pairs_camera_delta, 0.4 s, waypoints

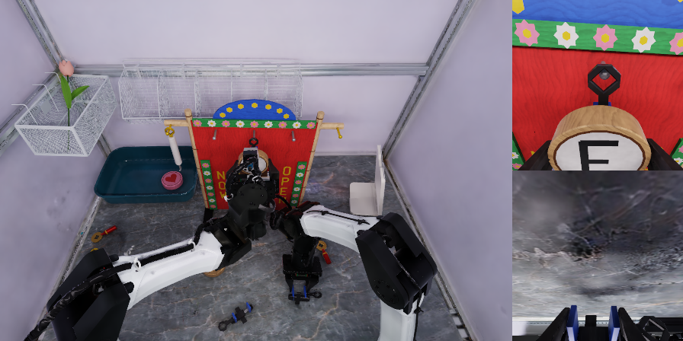R 120 333 760, -5 92 39, 100 6 -2, 38. L -7 -16 686, 0 -75 66, 100 -3 -3, 77. Camera 817, 2 -67 -75

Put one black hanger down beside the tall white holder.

R: position x=+1 y=-14 z=-13 rotation rx=-1.0 ry=+0.6 rz=-0.6 grip=-13 | L: position x=+0 y=+0 z=+0 rotation rx=+0.2 ry=+0.2 rz=+0.8 grip=-13
